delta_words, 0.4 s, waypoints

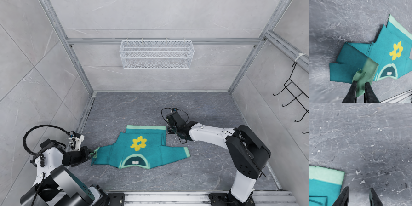R 120 741 435, -8 78 63, 99 0 11, 30. L -321 710 246, 38 82 43, 84 -50 22, 11. Camera 799, 0 77 64, 100 0 0

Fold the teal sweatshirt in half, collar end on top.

R right 3 down 2 near 2 tipright 1 open 1 L left 7 near 3 tipnear 1 tipleft 2 close 11
